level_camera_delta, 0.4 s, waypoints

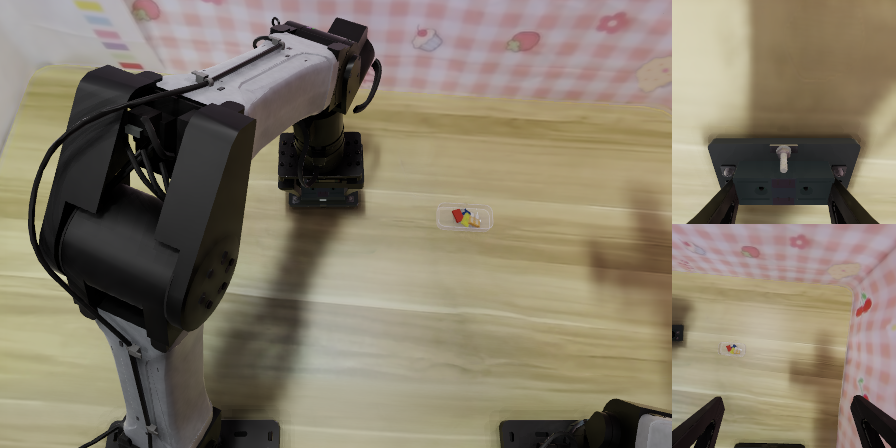R 331 313 233, -2 89 46, 100 1 2, 95. L -21 598 294, 0 100 -5, 100 0 0, 62. Camera 622, 0 93 37, 100 0 0

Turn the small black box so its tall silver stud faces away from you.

L499498505504500500494
